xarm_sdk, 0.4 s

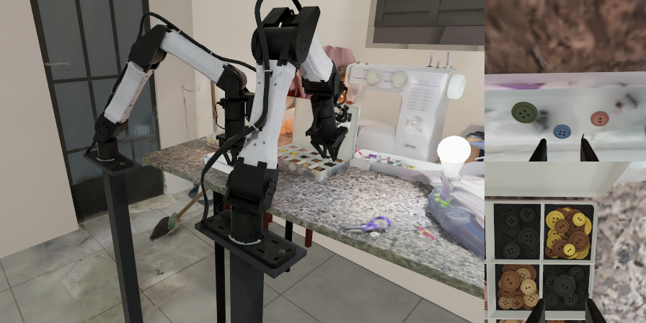R 425 -227 58, 36 -1 -93, 0 -100 1, 29. L 229 -31 25, 0 -1 -100, 0 -100 1, 24. Camera -407 -710 391, 66 67 -35, 71 -70 0
right.set_servo_cartesian([424.8, -226.6, 57.9, 179.5, -20.9, 0.3])
right.set_gripper_position(266)
left.set_servo_cartesian([228.9, -31.3, 25.5, 179.7, 0.2, -0.1])
left.set_gripper_position(223)

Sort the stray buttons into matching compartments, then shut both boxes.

right.set_servo_cartesian([427.3, -226.9, 80.7, 180.1, -23.7, 0.1])
right.set_gripper_position(257)
left.set_servo_cartesian([229.7, -31.4, 14.1, 181.4, 0.9, 0.3])
left.set_gripper_position(219)
